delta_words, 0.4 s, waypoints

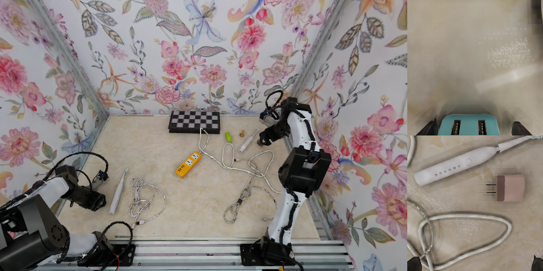R 326 658 517, -13 97 22, 86 0 50, 91. L -470 781 252, 7 99 11, 93 -2 -36, 63. Camera 796, 0 77 63, 100 -1 0

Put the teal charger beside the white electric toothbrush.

R right 0 open 1 L right 2 up 102 near 9 tipright 1 open 29
